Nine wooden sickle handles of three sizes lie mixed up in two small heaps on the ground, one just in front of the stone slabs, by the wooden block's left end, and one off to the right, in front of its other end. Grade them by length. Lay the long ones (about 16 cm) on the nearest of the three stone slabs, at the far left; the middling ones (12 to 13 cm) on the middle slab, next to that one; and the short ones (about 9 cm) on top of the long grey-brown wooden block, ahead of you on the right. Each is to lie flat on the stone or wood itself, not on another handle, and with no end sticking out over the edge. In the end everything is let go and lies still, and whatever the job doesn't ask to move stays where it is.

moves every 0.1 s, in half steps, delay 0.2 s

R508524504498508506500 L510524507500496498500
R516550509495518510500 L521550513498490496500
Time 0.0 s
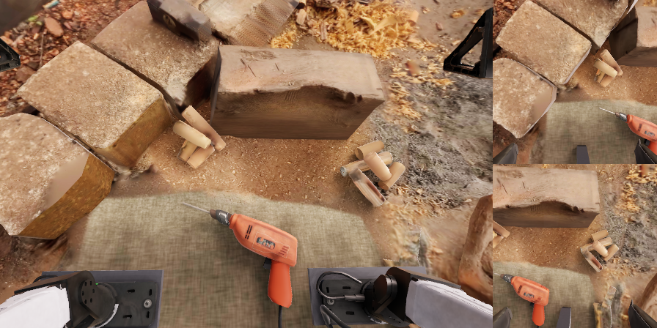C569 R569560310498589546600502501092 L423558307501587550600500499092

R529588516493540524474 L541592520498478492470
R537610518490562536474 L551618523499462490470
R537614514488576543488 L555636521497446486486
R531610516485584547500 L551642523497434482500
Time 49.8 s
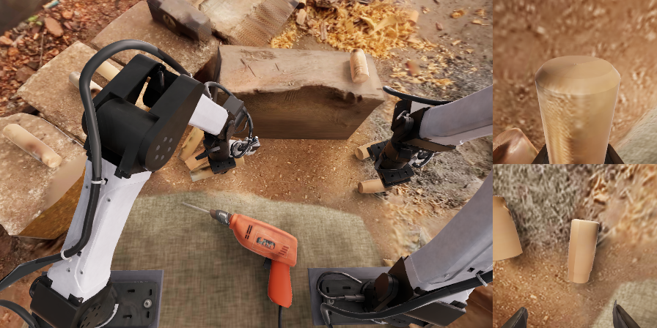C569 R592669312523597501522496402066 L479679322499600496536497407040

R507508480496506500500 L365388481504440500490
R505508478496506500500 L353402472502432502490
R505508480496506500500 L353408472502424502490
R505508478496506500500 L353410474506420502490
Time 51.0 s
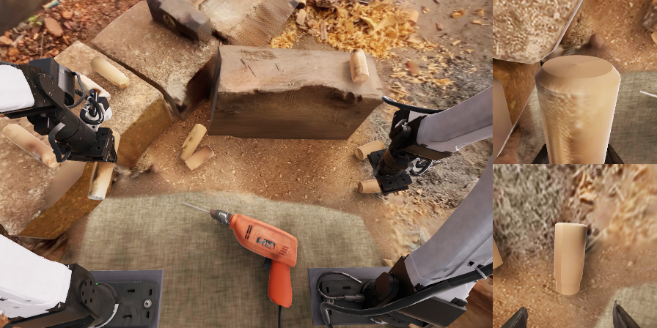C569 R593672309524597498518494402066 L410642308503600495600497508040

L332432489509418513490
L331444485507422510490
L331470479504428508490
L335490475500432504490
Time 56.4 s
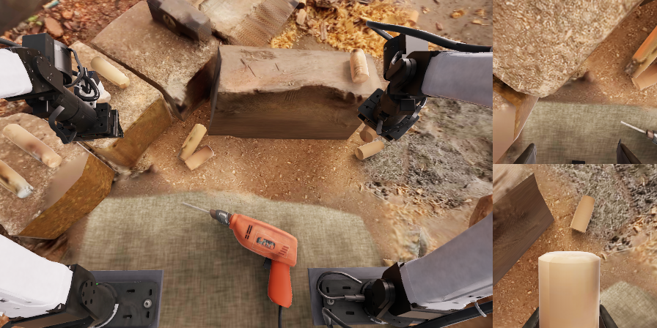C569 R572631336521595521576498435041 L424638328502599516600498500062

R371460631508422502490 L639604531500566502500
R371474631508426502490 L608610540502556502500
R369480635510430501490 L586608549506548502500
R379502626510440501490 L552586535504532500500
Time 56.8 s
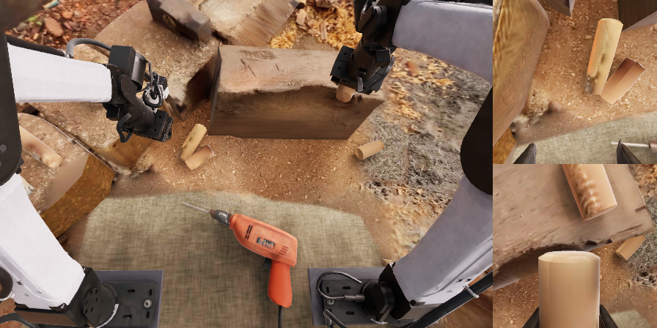C569 R554625359512594531595499468041 L446656335507598517594500466062

R388520616508448500490 L533566520500522500500
R422534576504464502490 L522532509500514498500
R450538543504476504490 L518510507500510498500
R469514520504486506490 L518500501500508498500
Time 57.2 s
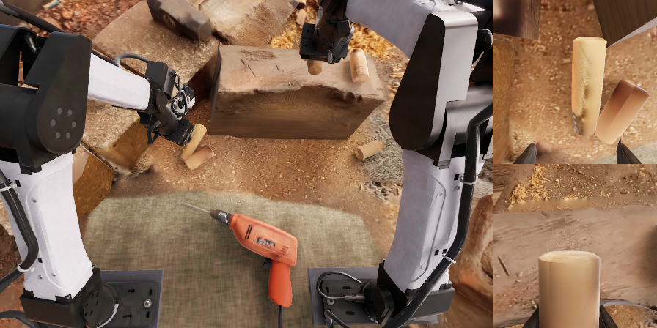C569 R539631378506593536600497492041 L451669340507598517590501456062

R473490517506490508490 L516500499500508498500
R473480515506492508490 L516502493498508498500
R473478515508494508490 L516504493498508498500
R473478515506494508490 L514502493498506498500
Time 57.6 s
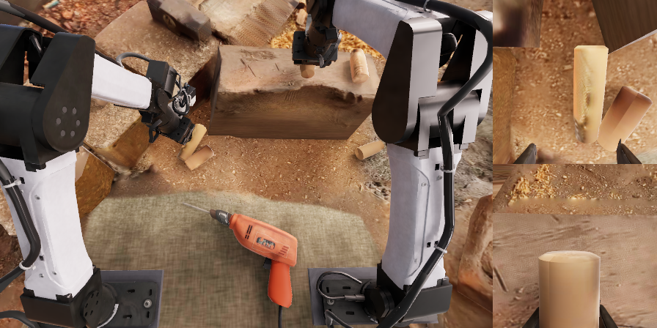C569 R539635378505594535600496495041 L451669341507598518589501455062

R473480513506494508490 L508502492
R477484511504494506490 L504502494
R482494501502496504490 L502502494
R488496499 L502502496
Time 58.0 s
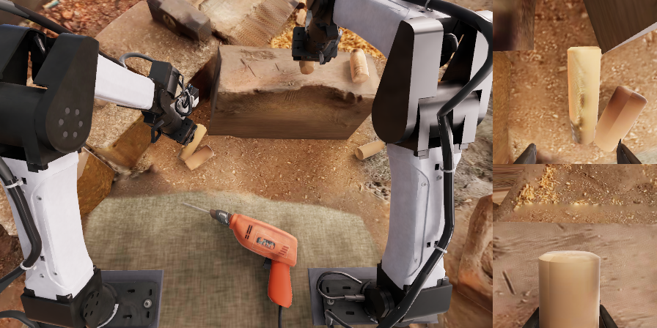C569 R537633380503593537600498496041 L453669341508598518588501453062

R494500498 L500502496
L500502496
hold
L500502496
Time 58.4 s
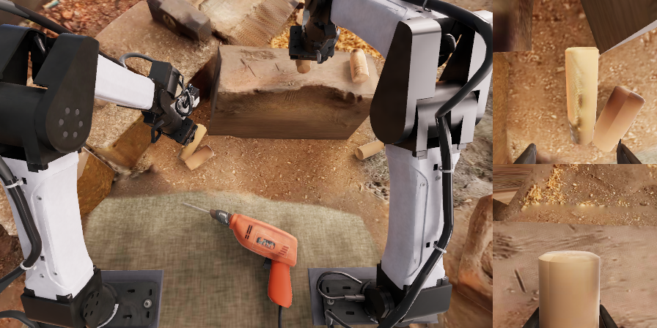C569 R535633380501593537600500498041 L453669341509598518588500453062

hold
hold
hold
hold
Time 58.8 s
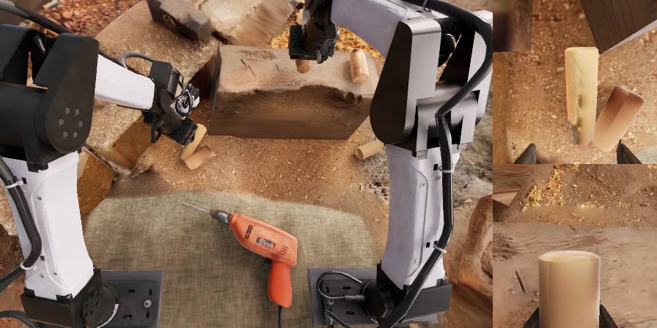C569 R535633380501593538600500498041 L453669341509598517588500453062

hold
hold
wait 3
R500496500
R500496500
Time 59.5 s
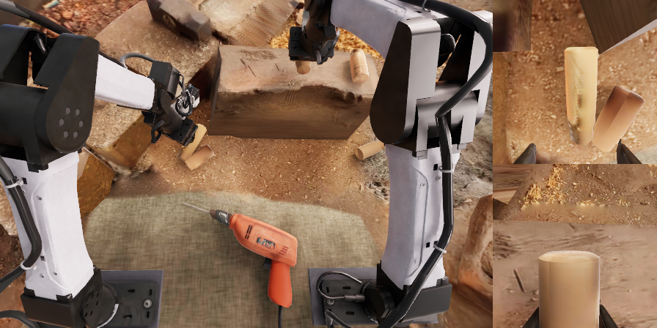C569 R535633380501593537600500498041 L453669341509598517588500453062

R500510506 L504524502502498496500
R497526512 L510546509504496492500
R497538514 L513562513507494490500
R499550512 L513564513509494488500
R499556510 L513550519511494489500
R499552512 L513538517511496491500
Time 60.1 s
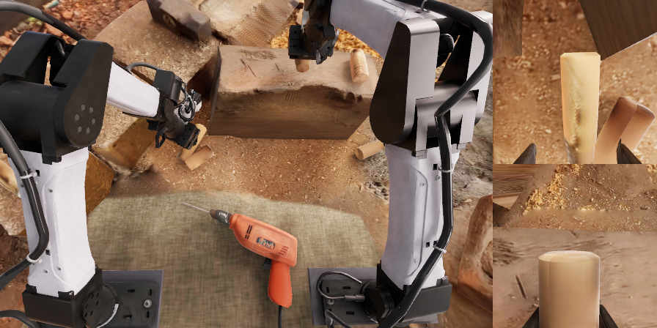C569 R535635382501592539600500498041 L455678342512597521589499454062

R499532514 L511532519511496491500
R499516516 L509530521513496491500
R499506516502500500523 L509528519513498491500
R499504516502500500523 L507528516512498493500
